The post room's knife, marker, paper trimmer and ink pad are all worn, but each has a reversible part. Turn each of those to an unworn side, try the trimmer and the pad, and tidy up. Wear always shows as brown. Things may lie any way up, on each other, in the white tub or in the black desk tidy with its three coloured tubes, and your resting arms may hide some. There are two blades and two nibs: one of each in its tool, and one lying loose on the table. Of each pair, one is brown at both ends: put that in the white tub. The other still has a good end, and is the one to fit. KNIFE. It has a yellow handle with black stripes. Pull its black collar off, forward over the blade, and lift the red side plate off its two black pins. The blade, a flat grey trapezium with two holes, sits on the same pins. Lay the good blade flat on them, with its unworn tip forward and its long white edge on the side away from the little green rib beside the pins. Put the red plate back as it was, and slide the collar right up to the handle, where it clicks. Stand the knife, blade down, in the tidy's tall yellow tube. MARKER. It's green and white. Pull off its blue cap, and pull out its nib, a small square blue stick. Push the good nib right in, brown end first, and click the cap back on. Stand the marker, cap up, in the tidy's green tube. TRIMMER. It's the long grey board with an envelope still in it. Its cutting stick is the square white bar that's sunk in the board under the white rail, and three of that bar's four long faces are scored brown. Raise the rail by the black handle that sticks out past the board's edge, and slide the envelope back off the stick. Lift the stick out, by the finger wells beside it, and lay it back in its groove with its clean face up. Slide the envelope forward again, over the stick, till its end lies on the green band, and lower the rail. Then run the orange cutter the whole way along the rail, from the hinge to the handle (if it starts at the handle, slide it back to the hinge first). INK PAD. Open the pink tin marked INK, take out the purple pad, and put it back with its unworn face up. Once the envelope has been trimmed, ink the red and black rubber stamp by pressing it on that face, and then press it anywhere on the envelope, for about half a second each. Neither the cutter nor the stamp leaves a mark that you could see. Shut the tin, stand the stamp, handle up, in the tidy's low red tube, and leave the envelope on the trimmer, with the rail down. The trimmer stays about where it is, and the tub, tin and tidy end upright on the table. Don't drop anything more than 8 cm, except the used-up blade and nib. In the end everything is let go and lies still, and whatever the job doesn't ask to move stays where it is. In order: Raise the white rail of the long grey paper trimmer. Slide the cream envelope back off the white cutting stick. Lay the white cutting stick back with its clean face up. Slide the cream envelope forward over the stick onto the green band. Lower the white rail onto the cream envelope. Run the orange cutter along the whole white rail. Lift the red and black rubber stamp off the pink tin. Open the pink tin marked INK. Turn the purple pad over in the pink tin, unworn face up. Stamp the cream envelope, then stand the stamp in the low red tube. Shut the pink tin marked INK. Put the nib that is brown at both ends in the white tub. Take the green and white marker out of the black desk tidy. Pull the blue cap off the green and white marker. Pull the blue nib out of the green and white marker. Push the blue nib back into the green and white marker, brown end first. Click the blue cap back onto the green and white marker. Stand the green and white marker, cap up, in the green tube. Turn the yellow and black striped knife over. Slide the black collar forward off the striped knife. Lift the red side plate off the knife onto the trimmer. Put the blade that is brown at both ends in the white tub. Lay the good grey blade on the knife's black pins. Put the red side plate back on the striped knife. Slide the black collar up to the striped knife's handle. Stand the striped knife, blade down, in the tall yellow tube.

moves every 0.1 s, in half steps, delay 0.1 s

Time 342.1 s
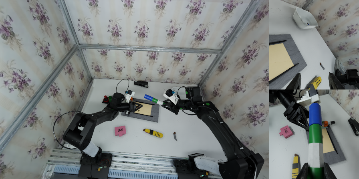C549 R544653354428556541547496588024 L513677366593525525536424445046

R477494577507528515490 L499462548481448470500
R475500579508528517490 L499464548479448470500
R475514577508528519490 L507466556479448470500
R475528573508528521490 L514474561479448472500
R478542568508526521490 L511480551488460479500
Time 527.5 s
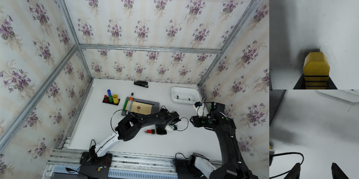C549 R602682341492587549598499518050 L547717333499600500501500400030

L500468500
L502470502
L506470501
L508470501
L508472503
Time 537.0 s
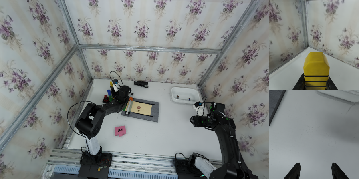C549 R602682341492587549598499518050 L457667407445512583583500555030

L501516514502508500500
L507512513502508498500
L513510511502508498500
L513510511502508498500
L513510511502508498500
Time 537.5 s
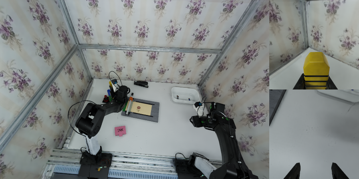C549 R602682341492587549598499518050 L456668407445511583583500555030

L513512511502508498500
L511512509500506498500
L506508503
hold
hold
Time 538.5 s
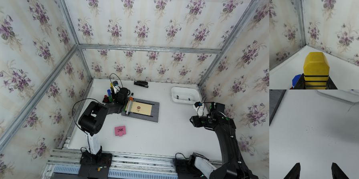C549 R602682341492587549598499518050 L457675409448512585585500552030

L502520500
L502512498506500497500
L504516496
L504516496
L506514495
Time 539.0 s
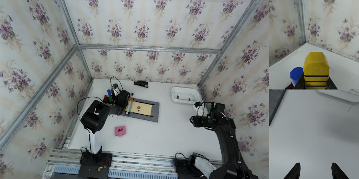C549 R602682341492587549598499518050 L457681408448512585585500552030

L506510495
L505514493
L507516491
L507514491
L505508493
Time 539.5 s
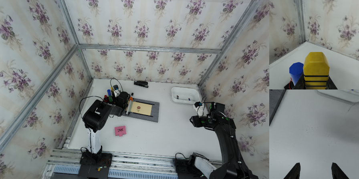C549 R602682341492587549598499518050 L457684408449511585586499552030

L501502494
L500500496
L500502496
L500502496
L500502496
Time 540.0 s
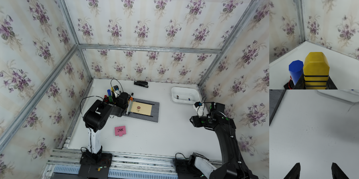C549 R602682341492587549598499518050 L458684407449511585586499552030

hold
hold
L498506500
L500510500498500500500
L500514500
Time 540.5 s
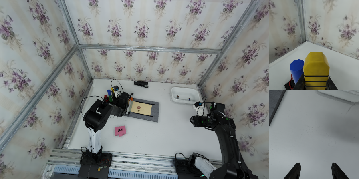C549 R602682341492587549598499518050 L458684407448511585585499553030

L498514500496500502500
L496512500
L494510501496498500500
L492508503
L493508507
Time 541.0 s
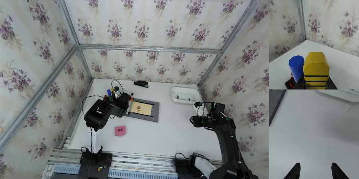C549 R602682341492587549598499518050 L458687407448512584585501553030

L499508508
L503508510
L505504512
L509500513
L507498511500500500500
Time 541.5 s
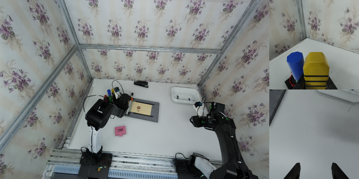C549 R602682341492587549598499518050 L458690407447513584585503553030

L503498508
L499502506
L498504504498500502500
L498502504
L500498504
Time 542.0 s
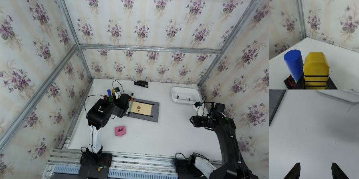C549 R602682341492587549598499518050 L458691407447514584585503553030

L500496504
L500496504
L500496504
L500496504
L500496504
L500496504
L502496504
L502496504
L502496504
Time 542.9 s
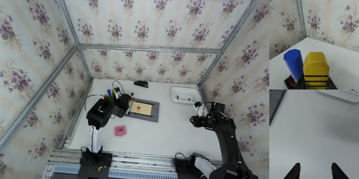C549 R602682341492587549598499518050 L458691407447514584585504553030

L502494504
L502496504
L500498502
L502500500506500499500
L502500496512500499500
L501502494516502500500
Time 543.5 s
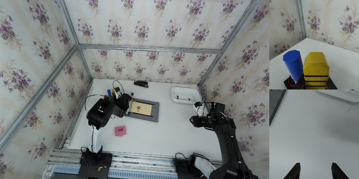C549 R602682341492587549598499518050 L458691408447513584585503553030

L499504490518502502500
L496510484518500504500
L498514484517500506500
L498510484513500505500
L497506486506500503500
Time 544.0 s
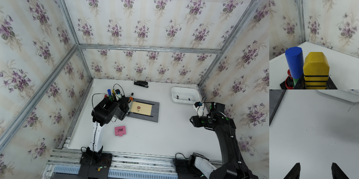C549 R602682341492587549598499518050 L458692408447502585585499553030

L497506488
L497508490
L497510490496502502531
L499512490496502502531
L499512492496502502519
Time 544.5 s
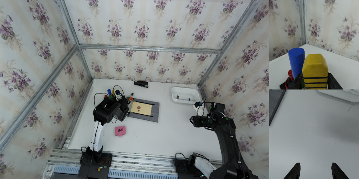C549 R602682341492587549598499518050 L458692407447499585585497553050

L502510496496502502500
L502508498
L502508500
L509506487
L516506474
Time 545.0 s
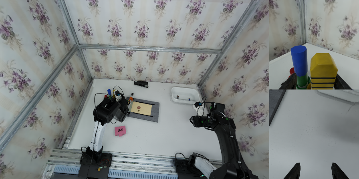C549 R602682341492587549598499518050 L458692406447499585585497553060

L523500464
L521490464
L511480471
L511462467506494497500
L514448460506494495500
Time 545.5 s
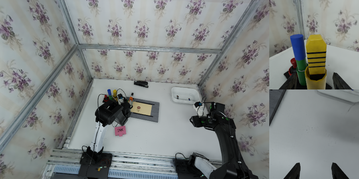C549 R602682341492587549598499518050 L463696400449502586586502551060

L511450471508496495500
L502462484506496495500
L491482495502494498500
L488488497500494498500
L490488499
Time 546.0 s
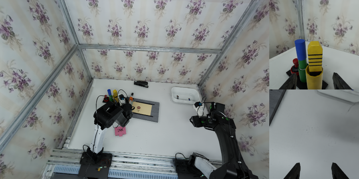C549 R602682341492587549598499518050 L467691395450500586586500550060

L490486499
L492486501
L494492501
L496498500
hold
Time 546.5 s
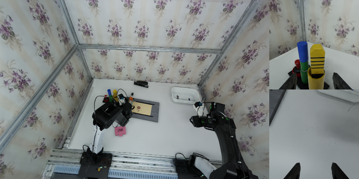C549 R602682341492587549598499518050 L465689395448501585585500552060

hold
hold
hold
L505476491
L510454483
L516434476
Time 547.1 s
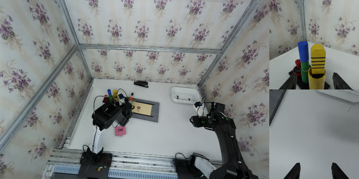C549 R602682341492587549598499518050 L465688395447501585585499553060

L519430472
L518464478
L511494489495500507500
L508516497493500507500
L508518499493502507500
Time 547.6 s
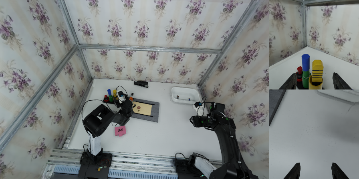C549 R602682341492587549598499518050 L467676391447499585585495553060

L508518499493502507500
L508516499495502507500
L506514499496502504500
L506514499
L504508500
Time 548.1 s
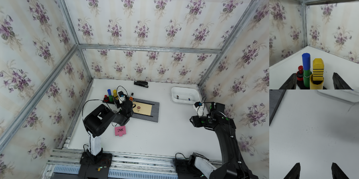C549 R602682341492587549598499518050 L467677391447500585585498553060

L502502500
hold
hold
hold
hold
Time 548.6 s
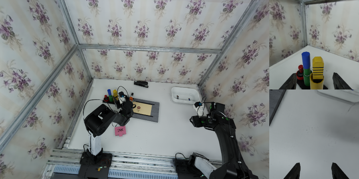C549 R602682341492587549598499518050 L467678391447500585585499553060

hold
hold
hold
hold
hold
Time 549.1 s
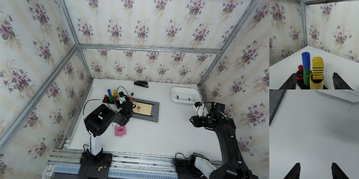C549 R602682341492587549598499518050 L467678391447500585585498553060

hold
hold
hold
hold
hold
